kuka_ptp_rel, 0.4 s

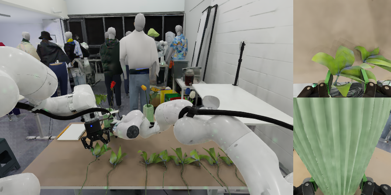R joints 32 63 18 -54 -133 169 121, 676 242 44, 75 56 -35, 60 -80 0, 73. L joints 27 -14 -44 -138 -28 116 -11, 384 220 75, -23 -22 -95, 23 -96 17, 57. Camera -304 -32 606, 94 1 -33, 1 -100 -1

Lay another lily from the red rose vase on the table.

R: GRIP(32.5)
L: PTP_REL {A1 -3.25, A2 4.20, A3 2.39, A4 -1.41, A5 1.90, A6 4.40, A7 -0.84}
L: GRIP(17.2)
